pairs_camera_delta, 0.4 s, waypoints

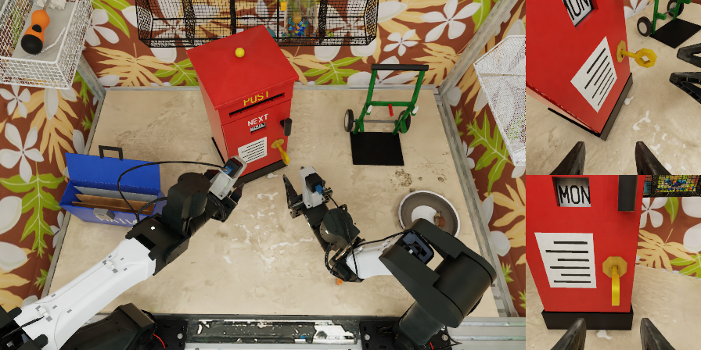R 78 1 792, -42 -80 42, 90 -39 16, 46. L -71 13 752, 45 -44 78, 77 63 -9, 45. Camera 855, -2 -45 -89

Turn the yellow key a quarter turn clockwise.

R: position x=-10 y=-25 z=+10 rotation rx=+0.4 ry=-0.7 rz=+0.5 grip=-1 | L: position x=+0 y=+0 z=+0 rotation rx=+0.1 ry=+0.0 rz=+0.0 grip=-1
